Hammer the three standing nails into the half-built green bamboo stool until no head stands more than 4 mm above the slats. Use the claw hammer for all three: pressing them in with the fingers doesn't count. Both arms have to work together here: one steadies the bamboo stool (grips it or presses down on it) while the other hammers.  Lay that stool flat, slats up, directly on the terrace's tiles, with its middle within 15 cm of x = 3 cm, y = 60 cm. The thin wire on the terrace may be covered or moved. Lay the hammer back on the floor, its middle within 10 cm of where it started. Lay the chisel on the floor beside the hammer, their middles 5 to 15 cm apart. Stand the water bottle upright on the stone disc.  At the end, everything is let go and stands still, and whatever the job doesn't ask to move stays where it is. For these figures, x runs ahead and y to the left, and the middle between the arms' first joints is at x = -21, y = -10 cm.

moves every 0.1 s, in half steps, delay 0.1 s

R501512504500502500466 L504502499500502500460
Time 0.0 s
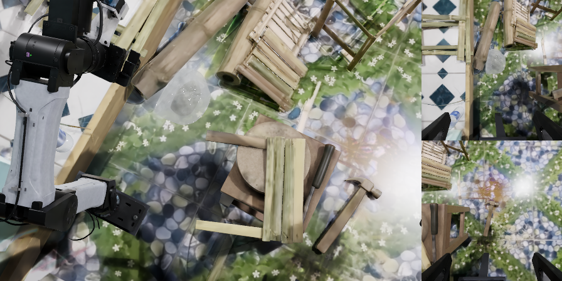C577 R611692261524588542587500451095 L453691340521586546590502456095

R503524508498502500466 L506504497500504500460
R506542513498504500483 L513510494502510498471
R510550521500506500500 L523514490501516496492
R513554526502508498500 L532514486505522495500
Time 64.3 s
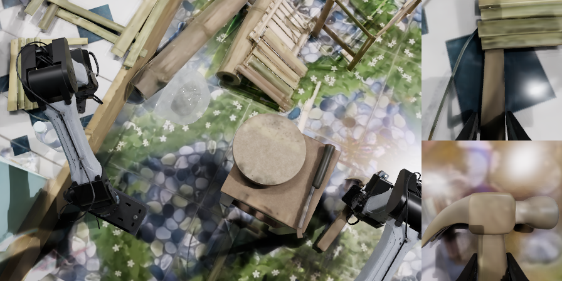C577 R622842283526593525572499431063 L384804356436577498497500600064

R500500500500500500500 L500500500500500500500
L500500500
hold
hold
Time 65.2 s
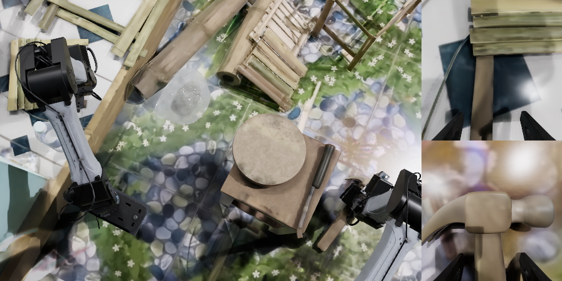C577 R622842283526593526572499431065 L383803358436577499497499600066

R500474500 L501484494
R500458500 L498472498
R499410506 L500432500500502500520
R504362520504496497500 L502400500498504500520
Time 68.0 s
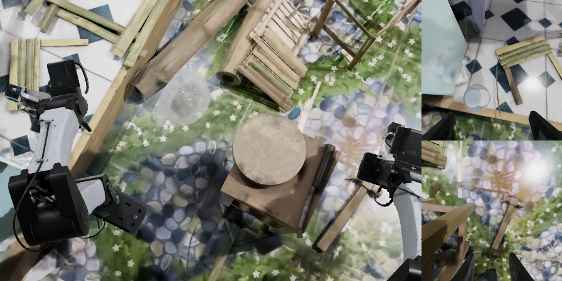C577 R599752294511596527593499464041 L394748329432571518527502596085

R473412519512488498500 L506518487498512500500
R458402528512482498500 L508530468498514502500
R446392536514478497500 L511534459498518502500
R455406533516482497500 L511528472498516502500
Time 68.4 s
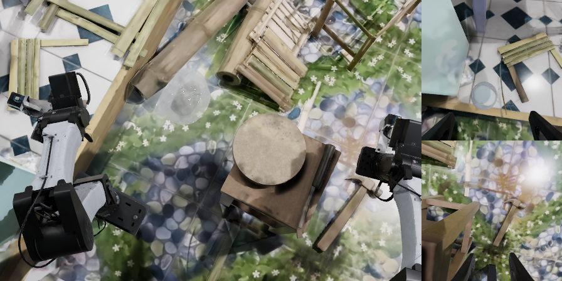C577 R594744296509596527596499471041 L394751323431569520531504595085

R452422529514484497500 L507518493500512500500
R448436526512484498500 L506510511500510498500
R437440536514482497500 L506510511499508496500
R435446543514482497500 L506512509499506496500
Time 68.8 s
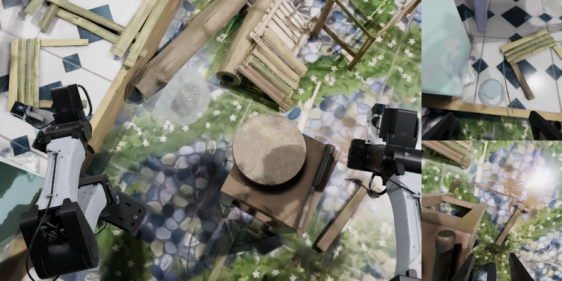C577 R585738299506596529598499481041 L394751321430568522534505594085

R437460542512484498500 L506512509501504496500
R439466542512484498500 L505512507
R433466545512484500500 L505510503
R426462550514482499500 L503504504
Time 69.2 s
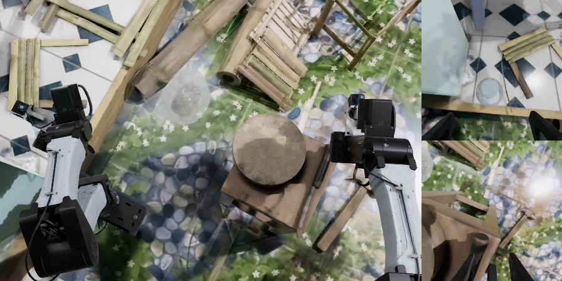C577 R574738304503596529600499492041 L395752322432569523536504593085

R440460548514486499500
R437462546514486499500
R433462547514486501500
R422462551514482501500
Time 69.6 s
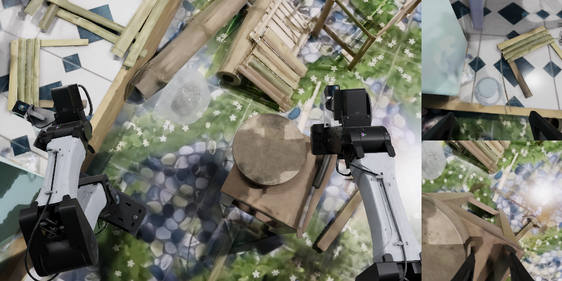C577 R564737310500596530600500501041 L395753322432569524536503593085

R439462542514486501500
R439462542513486502500
R437462542513486502500
R424460551514482501500
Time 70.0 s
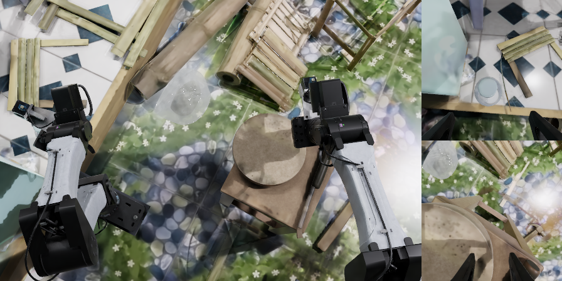C577 R554737315497595530600500510041 L395753322432569524536503593085

R436464538513486502500
R435464536513484502500
R436462540513484502500
R427460546513482502500
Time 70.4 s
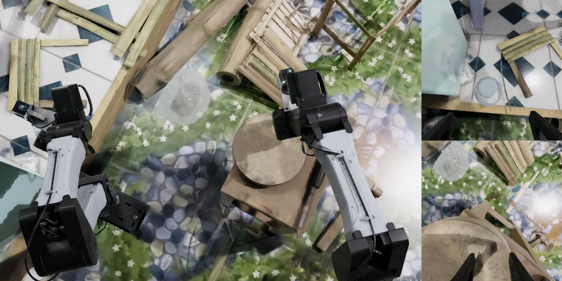C577 R543737320495595531598500518041 L395753322432569524536503593085

R434462537511482502500
R442466527511484502500
R453466523509486502500
R458464524511488502500
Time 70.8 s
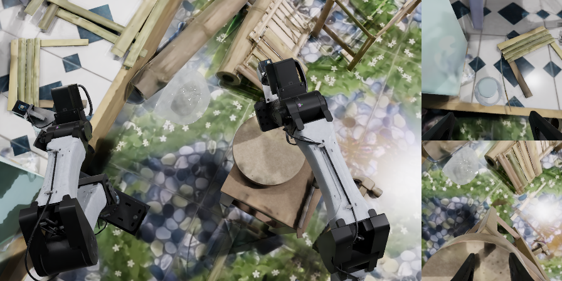C577 R534737325492595531597499526041 L395753322432569524536503593085

R458462524511488504500
R462466517509490504500
R468464516509490504500
R470466516511492504500
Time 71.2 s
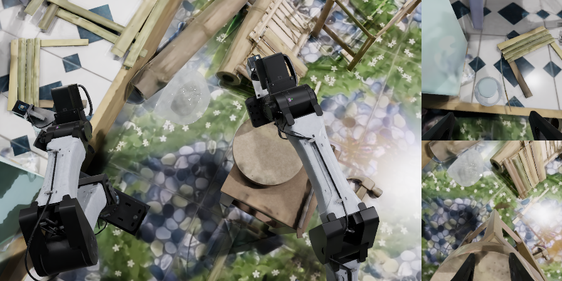C577 R529736327491595531595500530041 L395753322432569524536503593085

R472466515511492504500
R470466514511492504500
R471464518511492504500
R476464515511494504500
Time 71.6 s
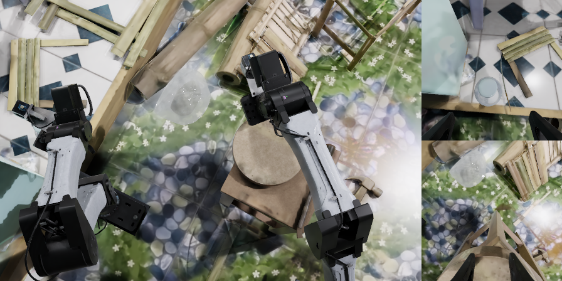C577 R527736328490595531595499532041 L395753322432569524536503593085

R482466511509494504500
R487466506509496504500
R487466508511496504500
R487466508511496504500
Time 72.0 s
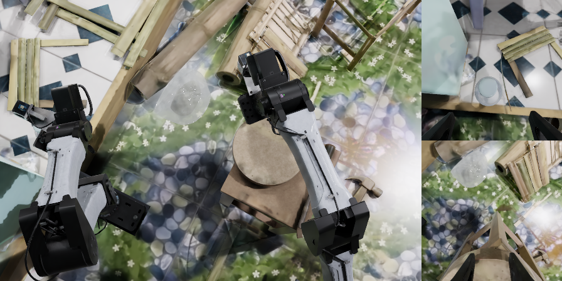C577 R526736329490595530594499533041 L395753322432570524536504593085

R487466508511496504500
R487466508511496504500
R491468508509498504500
R495474507509500502500
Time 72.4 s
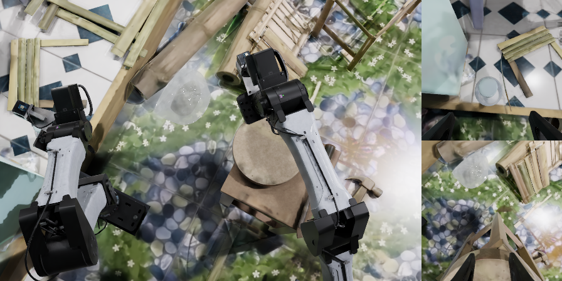C577 R525735329489594531594500534041 L395753322432570524536504593085

R497478507507500503500
R499484504
R500484502
R500486502
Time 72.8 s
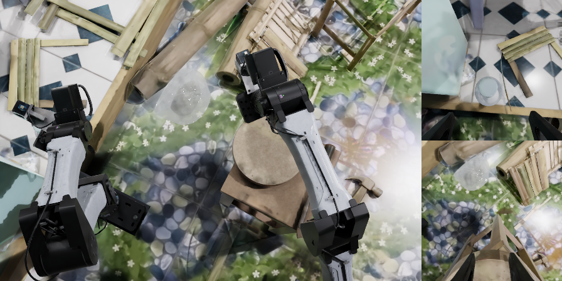C577 R524734330488594533594500534041 L395753322432570524536504593085

R500486500
R500488500
R502490500
R500494500
hold
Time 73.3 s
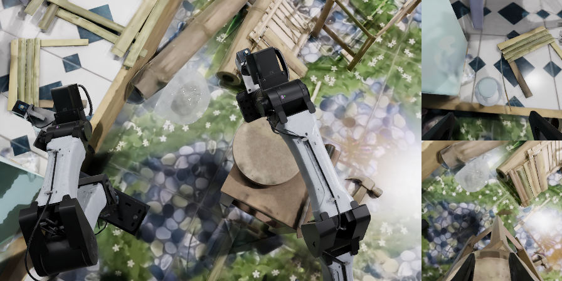C577 R524732330488593534594500534041 L395753322432569524536503593085

hold
R500504500
R502504500
hold
R502504500
R500504500
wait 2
R502516498496500499500
R502528498493500495500
R499552496486500492500
R501574494480500489500
R501596492475502488500
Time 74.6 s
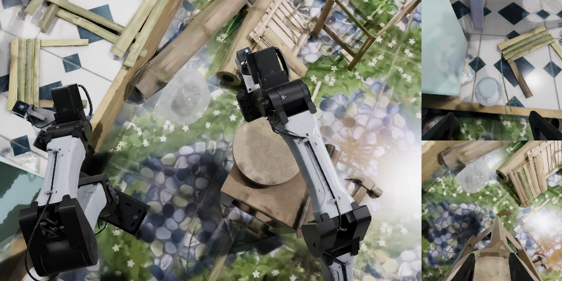C577 R524732331487593535594500534041 L395753322432569524536504593085

R503612485473502487500
R505594481476502490500
R508572478482500491500
R510562476486500492500
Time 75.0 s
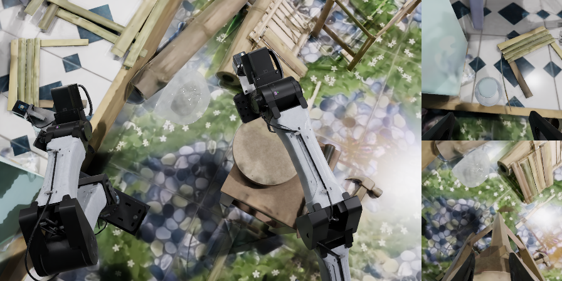C577 R524740330490596528594500535041 L395753322432569524536504593085

R513554471486502492500
R515532471491502494500
R511506480
R513502471495502495500
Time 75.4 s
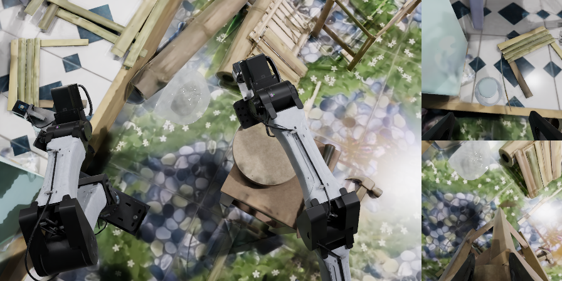C577 R525746327491597524594500535041 L395753322432569524536504593085

R515506469493502495500
R517512468491502494500
R518514464489502494500
R519518460486502492500
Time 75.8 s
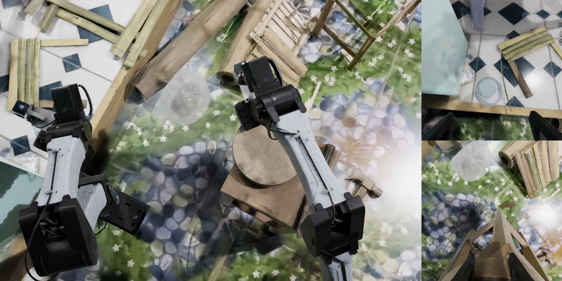C577 R525745326490596526594500535041 L395753322432569524536504593085

R521518458486502492500
R521518460486502490500
R519520462484502491500
R520524464484502491500
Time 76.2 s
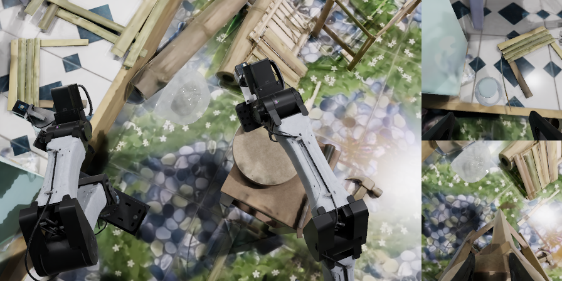C577 R525744325489596527594500535041 L395753322432569524536504593085

R520526464484502491500
R520524464484502491500
R520526464482502491500
R518524464482502491500
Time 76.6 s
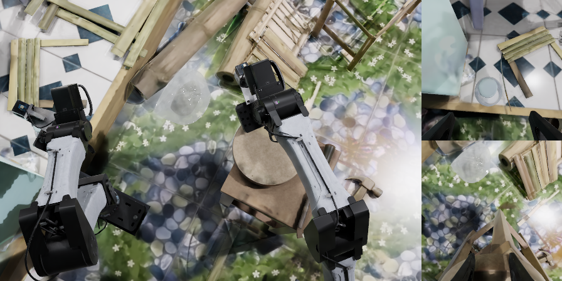C577 R525744325489595528594500535041 L395753322432569524536504593085

R518524466484500491500
R518524466484500491500
R517524468484500491500
R515524473484500491500
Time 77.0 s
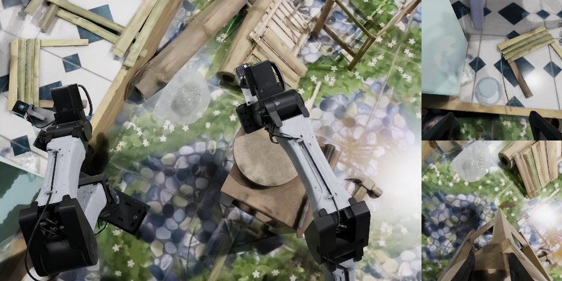C577 R525744324490596527594500534041 L395753322432569524536504593085

R514524475486500492500
R514524475486500492500
R515520473486500492500
R515516471486500492500
R517514468486500492500
R517510468486500492500
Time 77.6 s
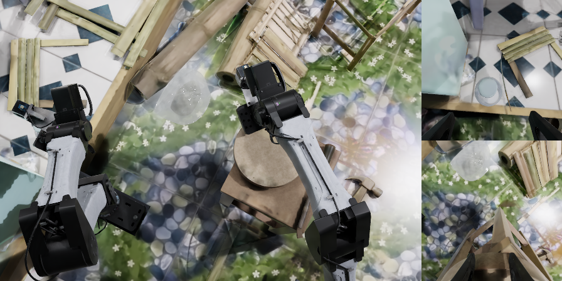C577 R526744324490596527594500534041 L395753322432569524536504593085

R515510469486500492500
R515512471486500492500
R513512471487500494500
R513512471487500494500
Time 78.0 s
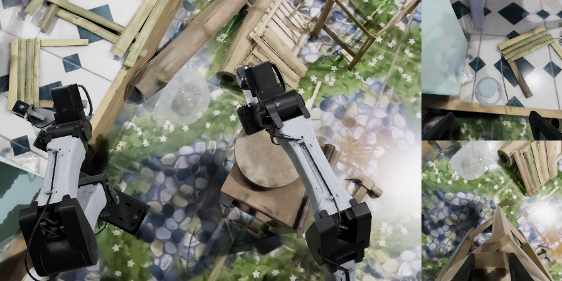C577 R526743323491596526594500534041 L395753322432569524536504593085

R513512471487500494500
R511512474487500494500
R511512474487500494500
R511512474487500494500
R512512475489500494500
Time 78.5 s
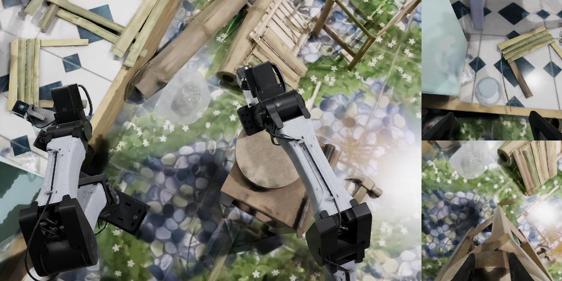C577 R527743323491596526594500534041 L395753322432569524536504593085

R510512478489500496500
R508512478489500496500
R509512480489500496500
R509512480491500496500
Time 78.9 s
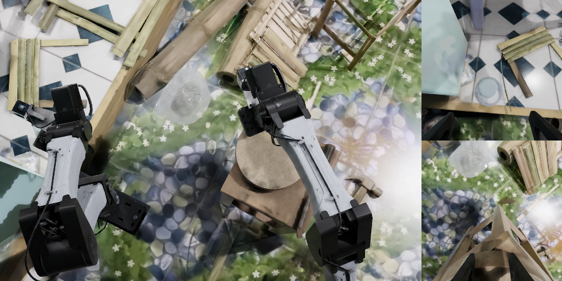C577 R527743322492596525594499534041 L395753322432569524536504593085

R507512482491500496500
R507512484491500498500
R506512487491500498500
R504512489493498497500
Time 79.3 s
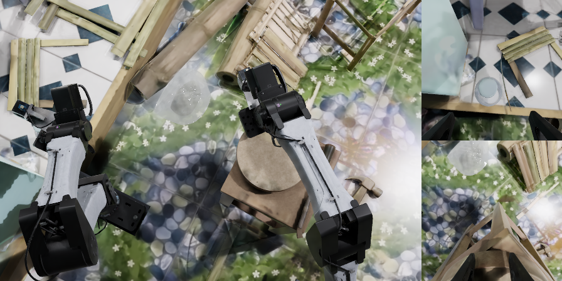C577 R527743321492597524594499534041 L395753322432569524536504593085

R502510489493498497500
R502510491493500497500
R502510491494500499500
R502510491
R501510494
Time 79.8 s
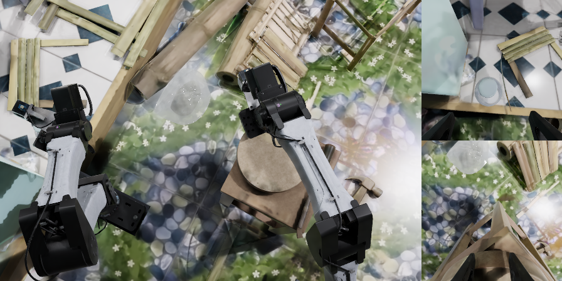C577 R528744321493597523594499534041 L395753322432569524536504593085

R501510494
R501510494
R497506505500498500500
R493502516505498503500
R488490525509498504500
R484480533516498507500
R488438533522502510500
R492398532529504513500
R510394519527512513500
R524398508526522511500
R534418510526530511500
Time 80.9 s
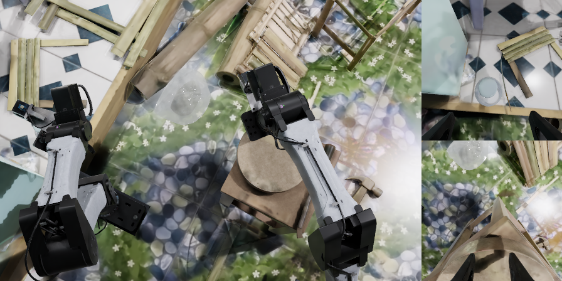C577 R530737315494598521595499532041 L395753322432569524536504593085

R543440514525536512500
R546458518522538510500
R544462520522540510500
R543458523524540510500
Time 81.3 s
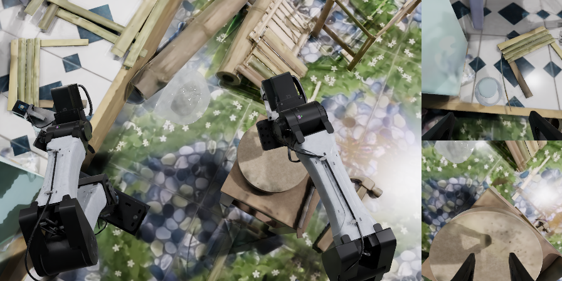C577 R540736308500599517599497516041 L395753322432569524536504593085

R541454523526540511500
R543454523526540511500
R545456522526540509500
R545460522526538507500
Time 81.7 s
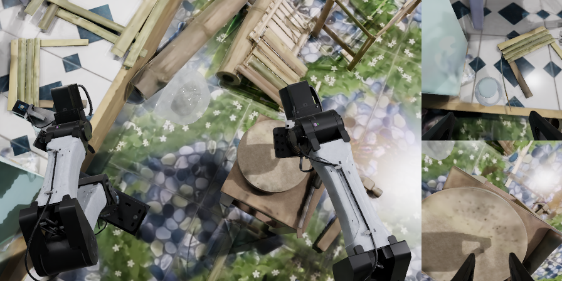C577 R548735301504599513600496497041 L395753322432569524536504593085

R547464522526538507500
R546466520523538506500
R549464522525538505500
R529464535527528505500
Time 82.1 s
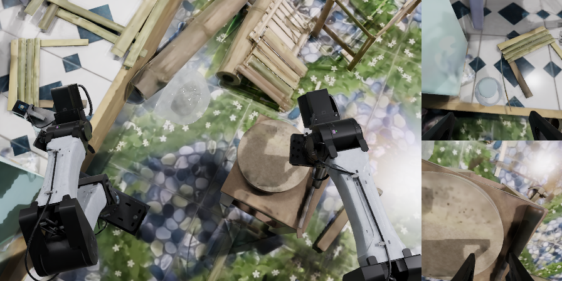C577 R557734295508599508598494480041 L395753322432569524536504593085

R527468536527526505500
R525470538527524505500
R529472535527526505500
R520470543529520505500
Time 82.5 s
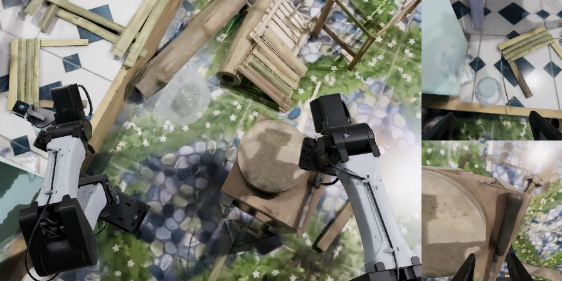C577 R562734291509599504595492470041 L395753322432569524536504593085

R515470546529516505500
R513470548531514504500
R515472548529516503500
R515472548529516503500
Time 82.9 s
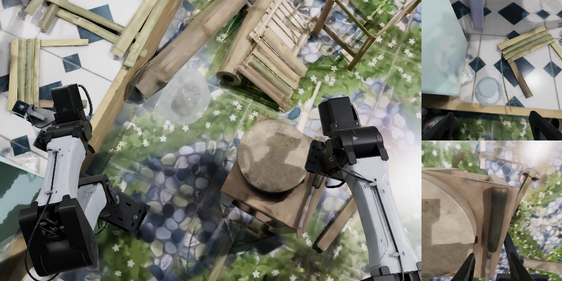C577 R565734289510599502593491464041 L395753322432569524536504593085

R513472550531514502500
R515472550531514502500
R515472550531512502500
R510472555531510502500
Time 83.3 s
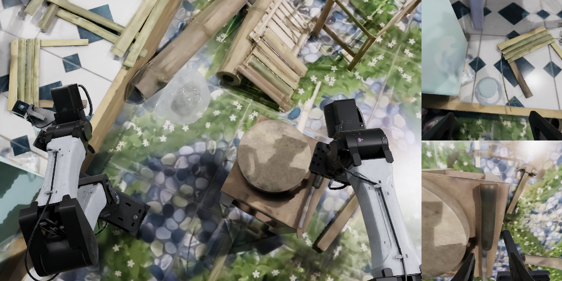C577 R567733287511599501591491459041 L395753322432569524536504593085

R506474556531508502500
R503476558531506502500
R501476559533506504500
R501476561533504502500
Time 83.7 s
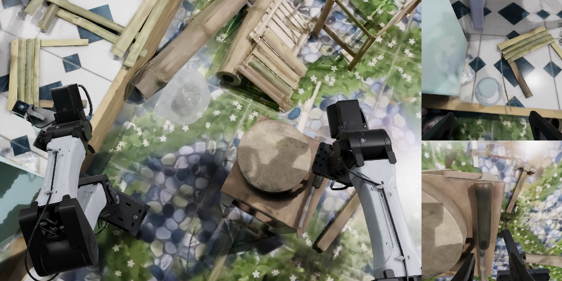C577 R568733287511599500590490458041 L395753322432569524536504593085

R501474561533504502500
R501476559531504502500
R500480555527502503500
R499484549523502502500
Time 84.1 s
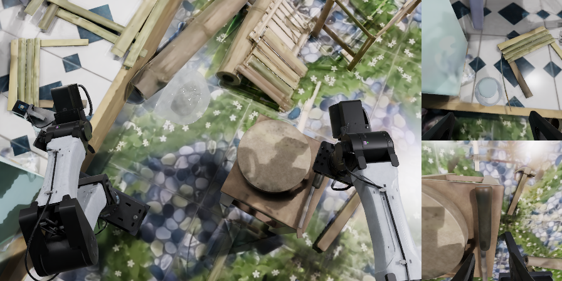C577 R568732289510599506590493456041 L395753322432569524536504593085

R497486539519500503500
R495492529513500502500
R497496517508500501500
R498498509
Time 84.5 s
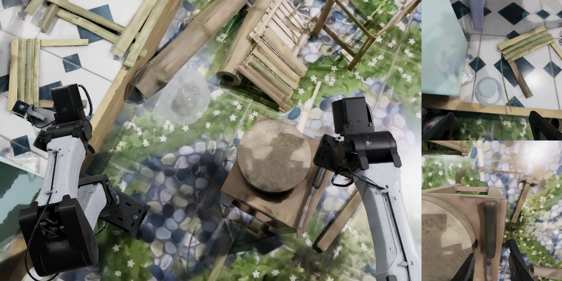C577 R568730294510599513589497455041 L395753322432569524536504593085

hold
hold
R497500496
R497500496
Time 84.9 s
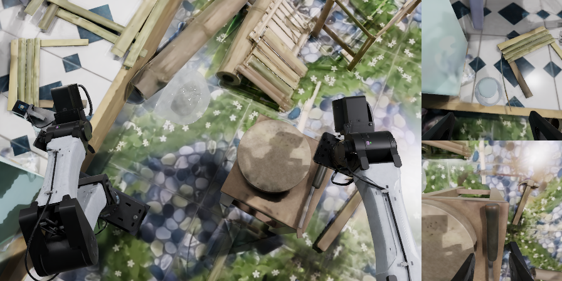C577 R568730294510598515589498455041 L395753322432569524536504593085

R499502496
R499502496
R499502496
R499502496
R501502496
R501502496
R499502496
R499502496
R501504496
R502508498 L496512501
R502514498 L490522502
R502530502 L482542503500496500500
R503540506498498500500 L476560500500494500500
R502548512 L474568505
R503552518 L472564511506496501500
